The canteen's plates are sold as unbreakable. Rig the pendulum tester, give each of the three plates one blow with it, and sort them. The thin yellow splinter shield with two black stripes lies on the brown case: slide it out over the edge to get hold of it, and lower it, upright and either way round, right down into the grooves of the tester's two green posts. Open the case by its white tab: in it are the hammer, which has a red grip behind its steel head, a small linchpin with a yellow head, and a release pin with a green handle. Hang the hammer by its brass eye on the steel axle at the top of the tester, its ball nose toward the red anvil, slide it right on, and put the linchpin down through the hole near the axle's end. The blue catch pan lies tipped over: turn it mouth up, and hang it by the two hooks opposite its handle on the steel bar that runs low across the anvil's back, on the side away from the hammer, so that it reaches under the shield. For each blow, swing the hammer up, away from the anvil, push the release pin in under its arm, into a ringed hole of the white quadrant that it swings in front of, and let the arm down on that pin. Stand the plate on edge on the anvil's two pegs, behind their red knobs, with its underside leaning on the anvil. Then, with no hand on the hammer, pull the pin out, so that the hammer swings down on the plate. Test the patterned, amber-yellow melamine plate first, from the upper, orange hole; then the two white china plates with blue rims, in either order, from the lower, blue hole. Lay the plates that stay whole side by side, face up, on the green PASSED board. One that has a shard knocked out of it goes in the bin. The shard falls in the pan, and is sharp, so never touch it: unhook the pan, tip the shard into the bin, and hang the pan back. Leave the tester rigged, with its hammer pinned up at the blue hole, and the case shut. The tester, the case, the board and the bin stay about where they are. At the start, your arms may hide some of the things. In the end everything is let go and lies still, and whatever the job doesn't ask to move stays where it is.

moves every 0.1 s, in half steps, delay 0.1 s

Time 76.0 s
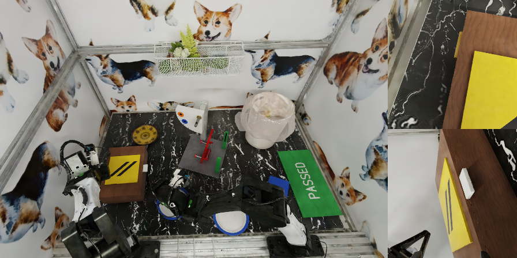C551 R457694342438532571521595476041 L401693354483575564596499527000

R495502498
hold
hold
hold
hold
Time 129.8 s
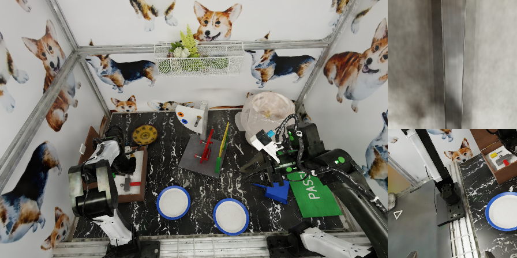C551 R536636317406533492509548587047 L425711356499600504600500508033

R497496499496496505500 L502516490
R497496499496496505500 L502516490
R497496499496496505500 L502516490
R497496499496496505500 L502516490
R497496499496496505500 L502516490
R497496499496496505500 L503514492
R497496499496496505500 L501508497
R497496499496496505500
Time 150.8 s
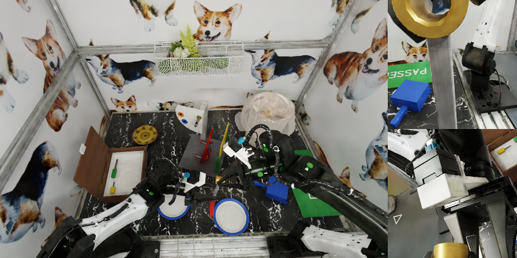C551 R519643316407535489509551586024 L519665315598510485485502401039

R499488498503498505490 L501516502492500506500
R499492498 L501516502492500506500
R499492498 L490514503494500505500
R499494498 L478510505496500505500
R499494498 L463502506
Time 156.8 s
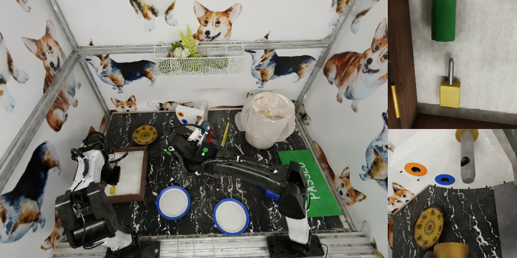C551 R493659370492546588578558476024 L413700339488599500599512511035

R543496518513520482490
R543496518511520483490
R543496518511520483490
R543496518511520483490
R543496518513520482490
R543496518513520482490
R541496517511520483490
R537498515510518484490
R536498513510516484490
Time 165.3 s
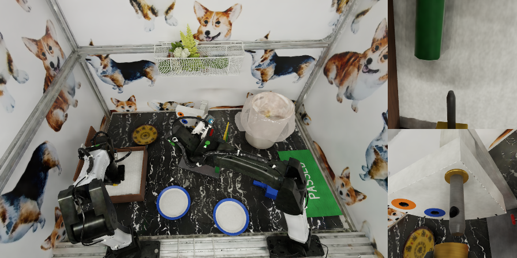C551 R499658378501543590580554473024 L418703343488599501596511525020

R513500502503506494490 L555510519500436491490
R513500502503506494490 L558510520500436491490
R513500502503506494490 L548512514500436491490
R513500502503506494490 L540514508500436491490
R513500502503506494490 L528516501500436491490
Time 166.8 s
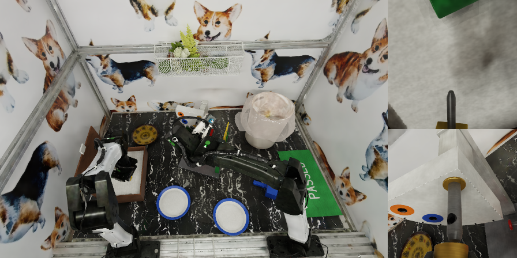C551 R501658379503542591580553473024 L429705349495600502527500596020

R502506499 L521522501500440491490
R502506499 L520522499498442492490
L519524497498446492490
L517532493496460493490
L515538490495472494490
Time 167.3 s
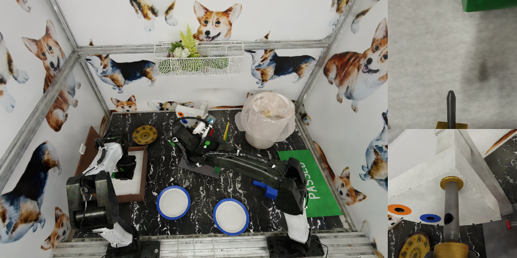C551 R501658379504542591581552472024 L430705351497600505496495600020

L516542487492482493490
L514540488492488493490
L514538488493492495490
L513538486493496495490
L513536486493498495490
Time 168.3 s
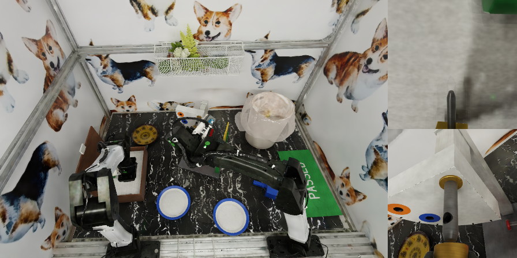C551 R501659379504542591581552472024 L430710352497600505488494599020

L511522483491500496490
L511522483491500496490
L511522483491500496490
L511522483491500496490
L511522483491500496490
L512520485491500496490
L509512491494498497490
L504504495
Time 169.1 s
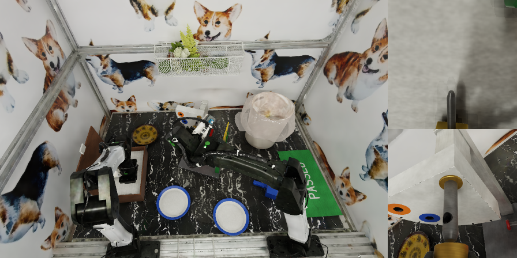C551 R501659379504542591581552472024 L432713350499600502488498599020

hold
hold
hold
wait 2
R501498502 L501500497500500500522
R502498504 L501502497500500500522
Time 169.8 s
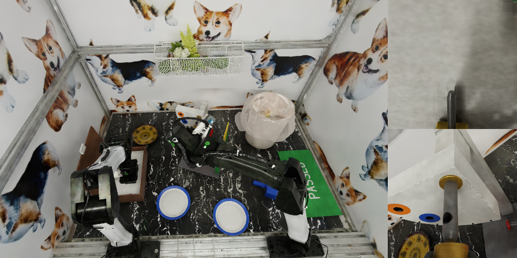C551 R501659379504542591581552472024 L432713350499600502487498599022

R502498504 L501502497500500500519
R503498505
R502498508
R502498508
R502498508
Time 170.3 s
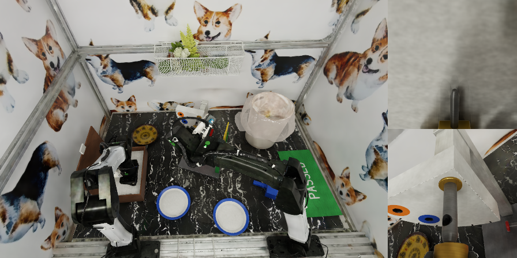C551 R501659380504542591581552472024 L432713349499600501487499599041

R502498508
R501498506
R499500507
R499500507 L501486502
R499500507 L501476502
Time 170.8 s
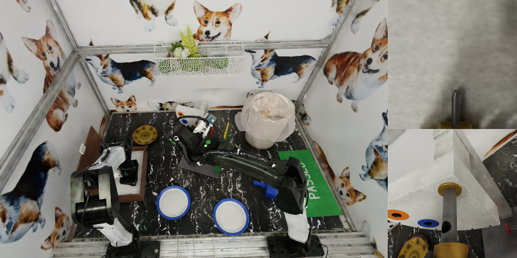C551 R502658380505541591581552472024 L432713349499600501487499599041

R500500509 L500466500
R500502509 L499458503
R500502509 L498456505
R502502508 L499462503
R502502508 L500466500
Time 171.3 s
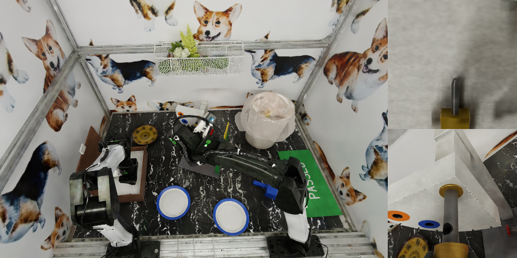C551 R502658381505541591581552473024 L432709349499600501487499599041

R502502508 L500468500
R502500508 L499464503
R502500508 L500466504
R503500510 L499472503503546501500
R502500508 L499476503501590502500
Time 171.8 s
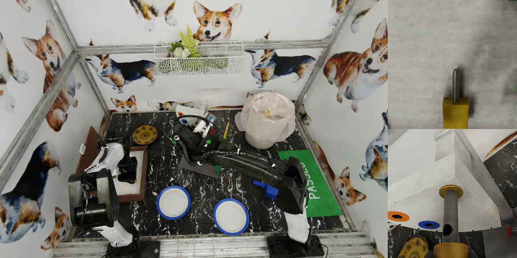C551 R502658381505541591581551473024 L432707349500600500490500600041

R502500508 L499480503501628502500
R502500508 L500480504503648501500
R502500508 L498482505503660501500
R502500508 L498482505503664501500
R501500506 L499482507503666501500
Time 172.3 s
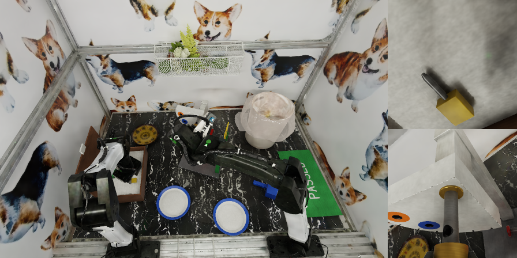C551 R502658381504541591581552473024 L433706348500600499566501575041

R500500504 L497482508504668503500
L498482510505668502500
L497482511505668502500
L497482511505668502500
L497482511505668502500
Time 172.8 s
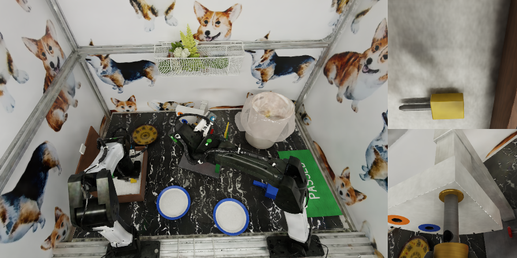C551 R502658382504541591581552473024 L433706348501600498599499488041

L497482511505668502500
L497482511505668502500
L497482511505668502500
L497482511505670502500
L497482511505624502500
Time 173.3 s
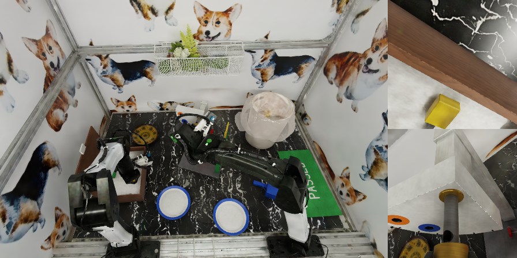C551 R502658382504541591581552473024 L433706347500600497545497411041

L497482511505580502500
L497482511505542502500
L497482511505522502500
L497482511505512502500
L497482511505508502500
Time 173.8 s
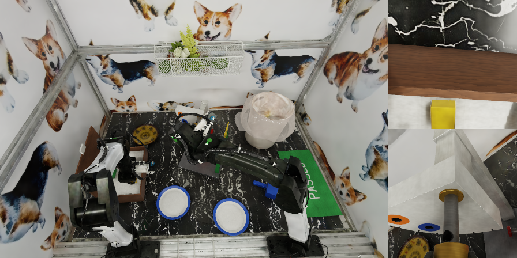C551 R502658382504542591581552473024 L433706347500600497515497401041

L497482511505506502500
L497484511505506502500
L497484511505504502500
L498484510505504502500
L498484510505504502500
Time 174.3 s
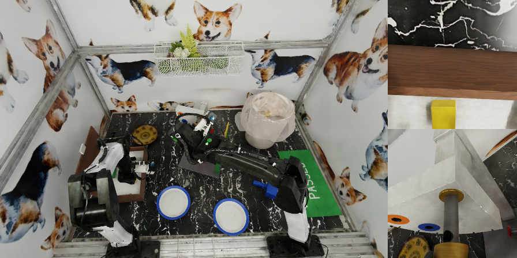C551 R502658382504542591581552473024 L433706347499600497514497401041

L498484510505504502500
L497484511505504502500
L497484511505504502500
R504500512 L497496511505504502500
R508500520 L495510512505502502500
R511500530 L495522512505502502500
R511500535 L496532509
R512500532 L495530507
R510500528 L494524510
R509500527 L494518510
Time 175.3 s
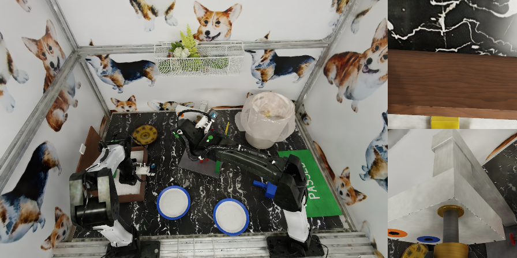C551 R504658386504542591580553472024 L433711348499600498514499401041

R509500527 L496514509
R508500523 L497512506
R508500520 L496512505
R508500520 L496512505
R508500520 L495512503
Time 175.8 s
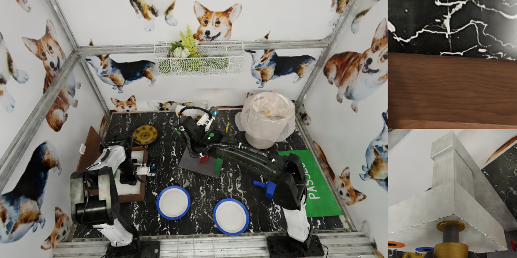C551 R505658389504542591580553472024 L432712349499600500514500401041

R508500523 L496514502
R507500519 L496510502
R506500515 L496508502
R503500510 L497506504
R503500510 L496504502
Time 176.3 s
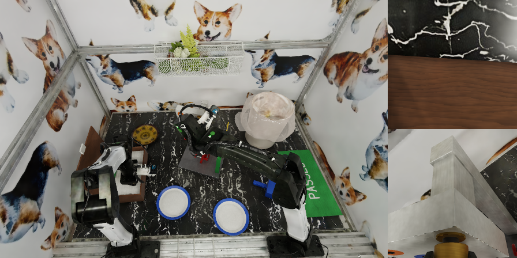C551 R505658391504542591580553472024 L432713349499600500514500401041

R503500510 L496504502
R505500509 L496504502
R504500507 L496504502
R504500507 L496504502
R503500505 L496504502
R503500505 L496504502
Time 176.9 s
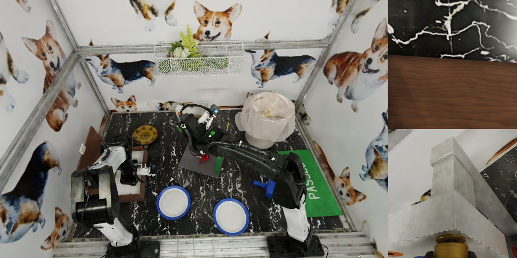C551 R505658391504542591581552472024 L432713349499600500514500401041

R503500505 L496504502
R503500505 L496504502
R503500505
R502500504
hold
L496502502
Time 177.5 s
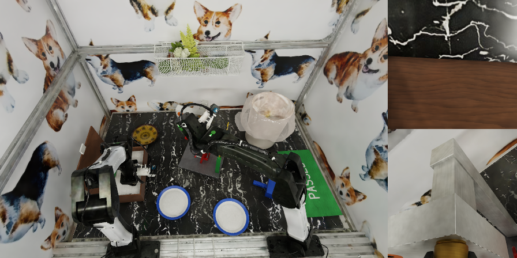C551 R505658392504542591581552472024 L432714349499600499513500401041

hold
hold
R500500500500500500526 L496502502500500500460
R500500500500500500526 L496502502500500500460
R500500500500500500523 L500502500500498500480
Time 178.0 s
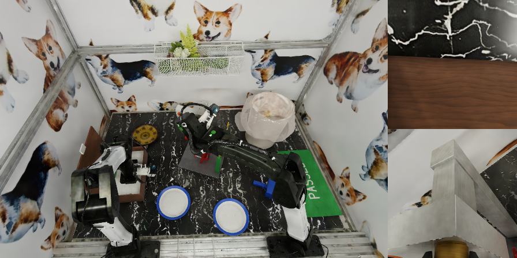C551 R506657393505540591579554472048 L432714349499600500512500401020

R495510491495496496500 L501502497500498500481
R490514485493494495500 L501502497499498498481
R491514487493494495500
R491514487493494495500
R491516487493494495500
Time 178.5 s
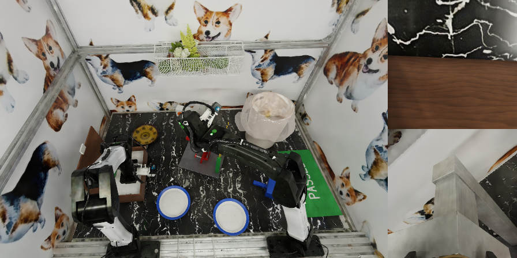C551 R507656394506539592579555472049 L432714349499600500512500401020

R491516487493494495500 L501494497
R493516486493494495500 L501486497
R492510472493494495500 L501478497
R491504457493494495500 L501470497
R493500447493494495500 L502470499
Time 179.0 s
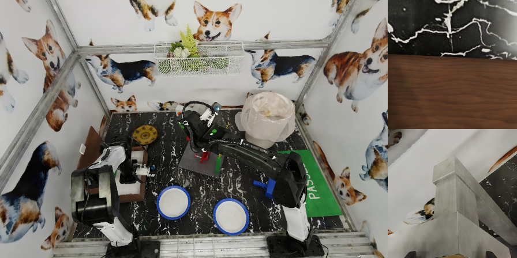C551 R507656394506539592579555472049 L432713349499600499512499401020

R491498439491494496500 L502476499
R492502441491494496500 L504480498
R497512450490496494500 L504482498
R498520456489496492500 L504482500
R497522459489496492500 L503482501
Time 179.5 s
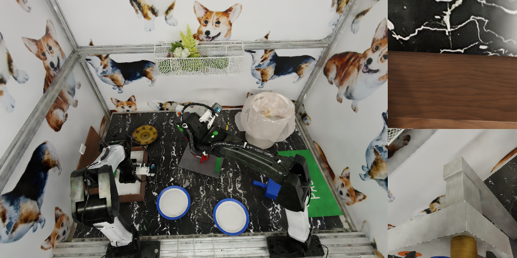C551 R506651388505537593578556473049 L432712349499600499512499401020

R496520457489494492500 L503482501
R496516457489494492500 L503482501
R498514456489494492500 L503482501
R499518462489496492500 L503482501
R497520468490496494500 L503482501
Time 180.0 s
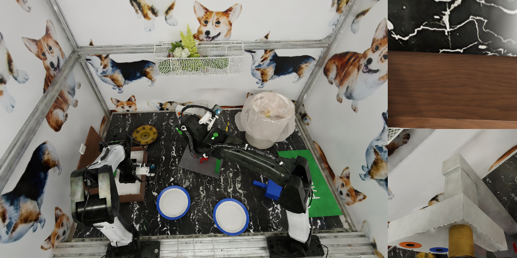C551 R506650385505538592579555473049 L432712349499600498512498401020

R496520475490496494500 L504484503
R496520475490494494500 L504488503
R494518476491494496500 L504490503
R494518476493494495500 L504490503
R494518476491494496500 L502490504
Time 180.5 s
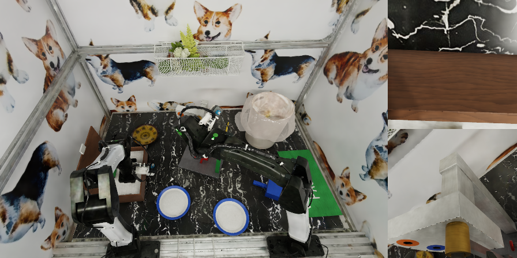C551 R506651384506539592579555472049 L432711349499600498512498401020

R494518476491494496500 L502490504
R494518476491494496500 L502490504
R494518476491494496500 L502490504
R494518476493494495500 L502490504
R493518479493494495500 L502492504
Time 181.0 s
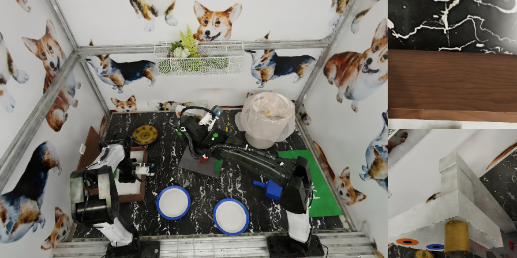C551 R506651383506539592579555472049 L432711349499600499512499401020

R495518482493494495500 L502494504
R496520484493496495500 L503498501
R496520484493496495500
R496520484493496495500
R496520484493496495500
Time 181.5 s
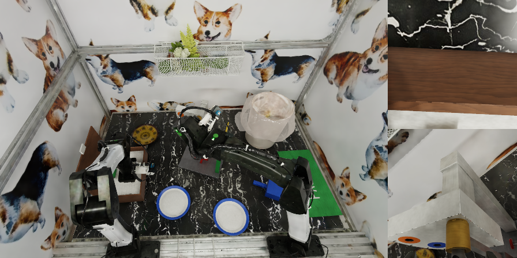C551 R506650383505539592579555472049 L432710349499600499512500401020

R496520484493496495500
R497518486493496495500
R497516490494496497500
R499510494
R498508496
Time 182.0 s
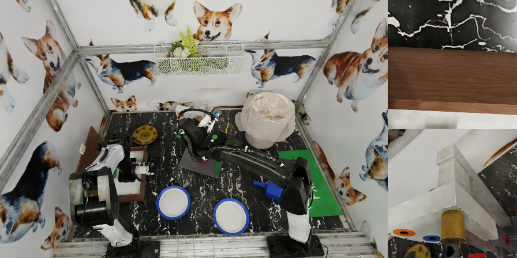C551 R506652382506541591580552472049 L432710349499600500512500401020

R496508497
R496506497
R496506497
R496506497
R496506497
R496506497
R496506497
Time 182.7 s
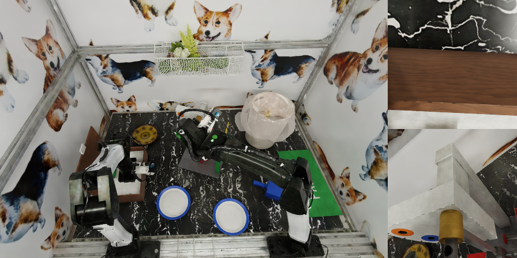C551 R506652381506541591581552472049 L432710349499600500512500401020

R497504499
R497502499
hold
hold
hold
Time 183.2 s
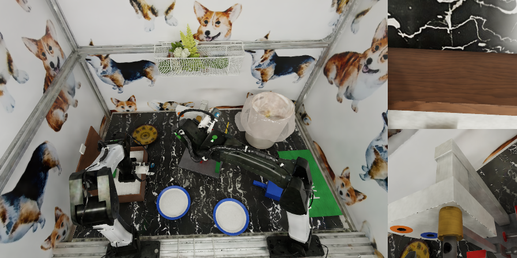C551 R506653381505542591581552472049 L432710349499600500512500401020

hold
hold
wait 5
R503494501504494498500 L500484500
R507490501504488495500 L500466500
R512484501509478491495 L506440503502498499490
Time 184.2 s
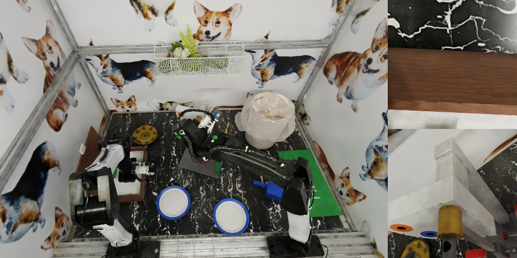C551 R506653380503542591582551473049 L432709348499600499513499401020

R509476504512472489495 L510418511508496498490
R508476507516464487494 L527414517517490489490
R507476514519462488500 L544420520524484481490
R499482516516470492500 L540450513519486484490
R494482514518468491500 L546452519521484480490
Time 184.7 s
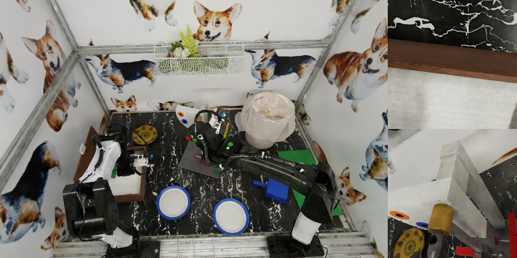C551 R511652379489538592589545492042 L436694352504599512518511402020

R492486511520462490500 L550446526524482476490
R497494508515468490500 L541456526521486480490
R500488509519466493494 L545444535526484475490
R497482508523462492494 L551438541528482472490
R498490505520468494500 L543446539526486475490
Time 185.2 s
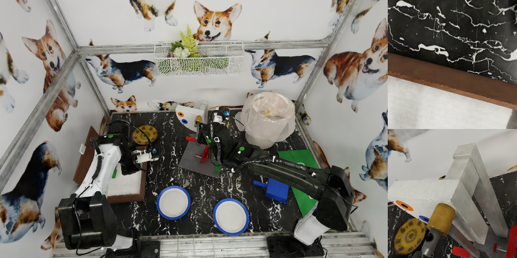C551 R513653378474533591591539512037 L444687353515596522530517406020

R500486504521464493500 L550438544529484474490
R498482501526460493500 L554434548532482470490
R500486500522466495500 L546444546527486475490
R501482497527466495494 L548436549530484471490
R499480494529462496494 L553430554533482467490
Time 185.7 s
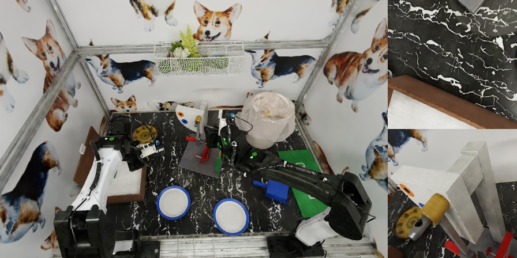C551 R516654378459528587589532532034 L452679357526590536541524412020

R500484496527468495500 L545438548529486474490
R504480495529468496500 L549432551532486470490
R503476492532464497500 L551428555533484467490
R503480492528470497500 L544440549528486472490
R501478493528470497500 L548432549532486470490
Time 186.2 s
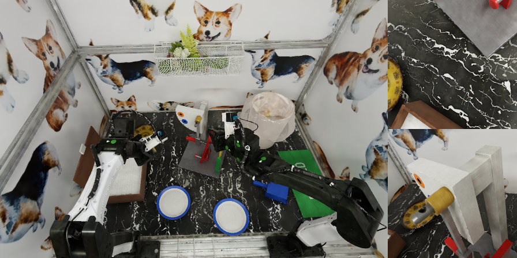C551 R520655376446521581583524550031 L462669363536578551553528420020

R498478492529470499500 L549428551533484467490
R499482494524476499500 L541440544529486474490
R503486494526476498500 L543430548532484470490
R502482490528474497500 L544422549536482465490
R503484494524480499500 L535432545531486473490
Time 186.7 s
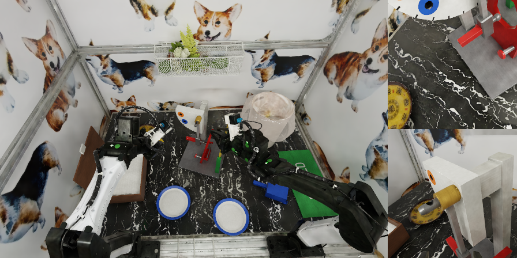C551 R522655374435515575576516563031 L470660367543565563564528428020

R503484494526478498500 L536422547534484471490
R503484489526476498500 L537414550540480468490
R510488488529472496500 L545410551542478464490
R512490485529472496500 L546408550541478463490
R508488485529472496500 L538410555540478464490
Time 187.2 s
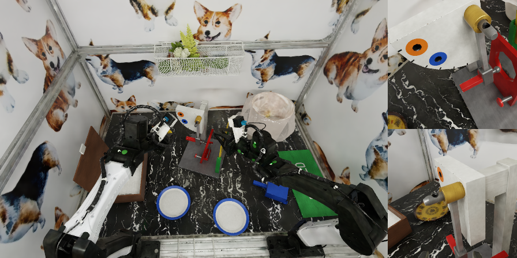C551 R525656373427510568568508573031 L480651371549547574573525436020

R504488482528474497500 L532416553538478465490
R500484487524480499500 L530426550534480466490
R497486490518486500500 L534438548530480466490
R497486495514490502500 L537448549528482467490
R499488498512494501500 L538454548525482467490
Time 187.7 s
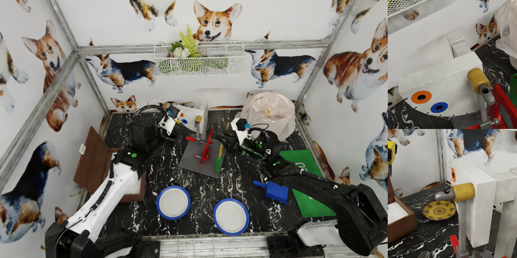C551 R525655371420506560560501580031 L489643376551528581581518444020

R503492501510496502500 L537458546524482467490
R504494503509498500500 L538458543524482467490
R504494503509500500500 L523460535522484473490
R502494504507500501500 L519466533520486474490
R502496504507500501500 L517468529519486476490
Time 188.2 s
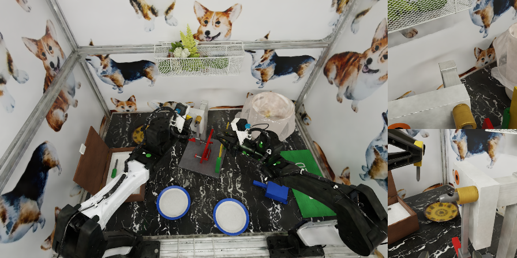C551 R525654370420505560560500580031 L497642380550516585585509448020

R502496504507500501500 L519472528518488477490
R503496505507500501500 L519476524515490481490
R502496504507500501500 L512476523514490484490
R502496504507500501500 L511476521514490484490
R503496505507500501500 L513478520514490484490
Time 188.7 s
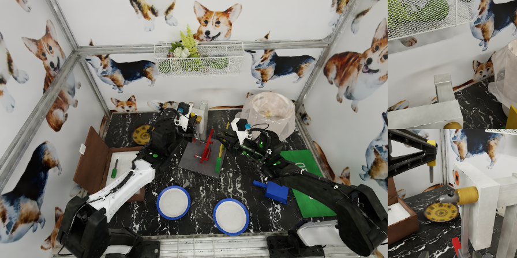C551 R525654370420505560560500580031 L502641382550510586586504450020

R502496504507500501500 L512482519514490484490
R502496504507500501500 L512484519512490485490
R503496505507500501500 L505484518511490487490
R503496505507500501500 L499482516511490490490
R502496504507500501500 L496480513512492492490
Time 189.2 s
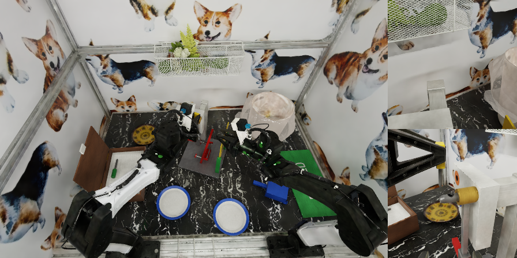C551 R525654370420505560560500580031 L504641383549507587587500451020

R502496504507500501500 L496482513511492494490
R503496505507500501500 L496484513511492494490
R502496504507500501500 L496484513509492495490
R502496504507500501500 L498484513509492495490
R503496505507500501500 L498486513509494495490
R502496504507500501500 L498484513509494495490
R502496504507500501500 L498486513509494495490
R503496505507500501500 L498484513509494495490
R502496504507500501500 L498486513509494495490
R502496504507500501500 L498484513509494495490
R503496505507500501500 L498486513509494495490
R502496504507500501500 L498488513509494495490
R502496504507500501500 L498490513509494495490
R502496504507500501500 L498492514509494495490
R502496504507500501500 L498496514509494495490
R502496504507500501500 L498498514509494495490
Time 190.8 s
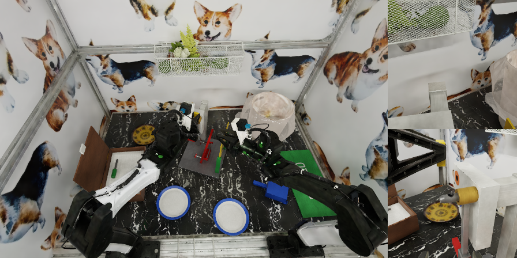C551 R525654370420504560560500580031 L504641383549506587587500451020

R503498505507500501500 L498498514509494495490
R503500505 L497498515509494495490
R500504504 L498496517511494494490
R499506503 L498496514511494494490
R499508503 L498496514509494495490
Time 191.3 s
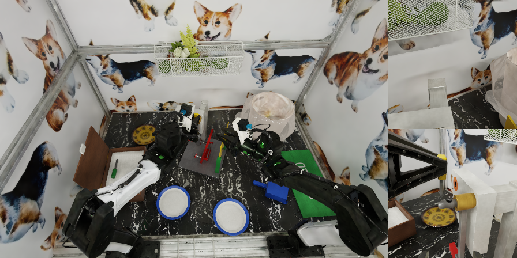C551 R525652371420501560560497580031 L505643383549506587587500451020

R499510503 L498494514509494495490
R499510503 L497492515511492494490
R499510503 L498496514509494495490
R499510503 L497498515509492495490
R499510503 L497496515509492495490
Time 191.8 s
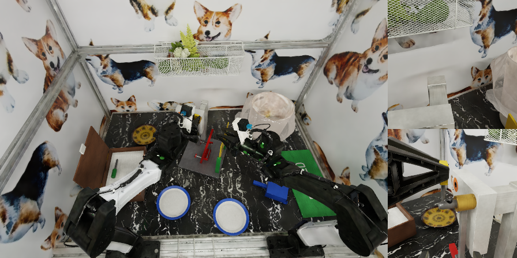C551 R525653371420501560560497580031 L505645383549506587587500451020

R499508503 L497496515509492495490
R499506503 L497494515509492495490
L497492515509494495490
L496492513509494495490
L496492513509494495490
